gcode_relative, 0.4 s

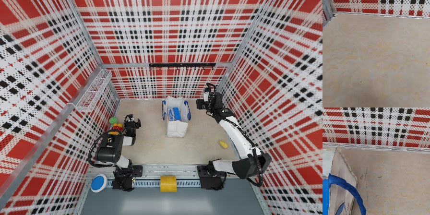R 406 -238 336, 87 8 -49, 8 -100 -2, 60. L 388 321 108, 93 19 -32, 19 -98 -3, 91. Camera -122 58 895, 64 0 -77, 0 -100 -1

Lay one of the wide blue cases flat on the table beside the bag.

T1 G91 G1 X-5.1 Y43.6 Z6.7 A0.1 B5.7 C0.4 S59.8
